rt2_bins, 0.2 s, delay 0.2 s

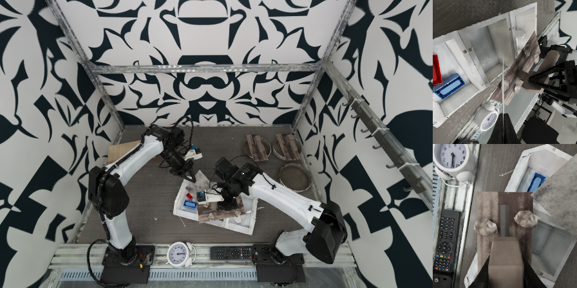R 152 -61 172, -6 39 -92, 99 17 0, 28. L 244 41 205, -38 -58 -73, -37 -63 69, 2. Camera -121 -54 897, 63 0 -78, -1 -100 0

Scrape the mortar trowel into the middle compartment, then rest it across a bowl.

0 126 142 128 128 128 128 255 132 101 125 131 129 124 255
